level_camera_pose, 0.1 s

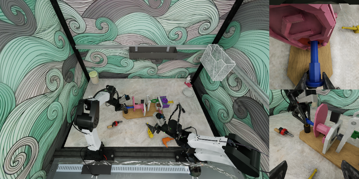R 119 737 342, -71 29 64, 67 -1 74, 95. L -72 779 464, 69 73 1, 15 -13 -98, 29. Camera 861, 0 76 65, 100 0 0
R530684336429529564567499574095 L482695366569573501515487402029

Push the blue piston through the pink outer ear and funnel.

R530684336429529564567499575096 L485695367571571501514487402000
